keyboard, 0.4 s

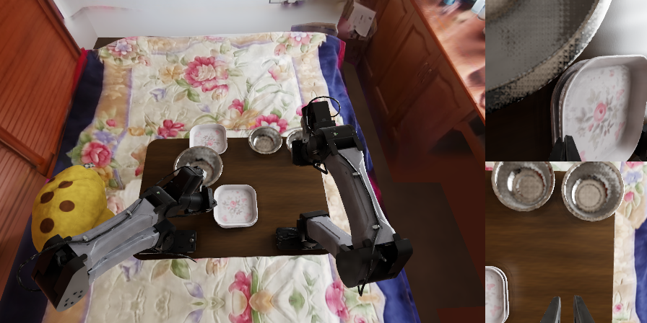R 191 688 399, 0 93 38, 100 -1 3, 13. L -87 848 310, 53 81 23, 83 -56 3, 2. Camera 890, 1 87 48, 100 -1 0

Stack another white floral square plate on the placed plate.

R> x1 L> a8 r9 s3 z11
